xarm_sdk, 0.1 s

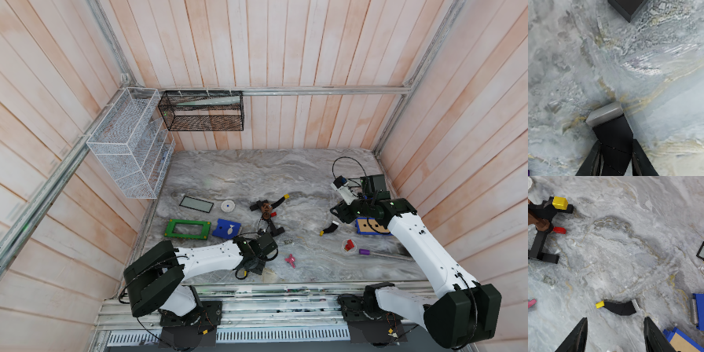R 297 -217 178, 51 35 -79, 56 -83 0, 49. L 160 96 17, 23 -7 -97, -40 -92 -3, 27. Camera -117 59 880, 63 -1 -78, -2 -100 0
right.set_servo_cartesian([297.0, -217.0, 178.0, -179.8, -37.8, 34.1])
right.set_gripper_position(456)
left.set_servo_cartesian([160.1, 95.9, 17.1, -178.3, -14.1, -24.0])
left.set_gripper_position(245)

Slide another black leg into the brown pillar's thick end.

right.set_servo_cartesian([296.8, -217.1, 178.0, -179.8, -37.8, 34.1])
right.set_gripper_position(464)
left.set_servo_cartesian([164.6, 93.6, 61.6, -179.6, -15.4, -25.2])
left.set_gripper_position(107)
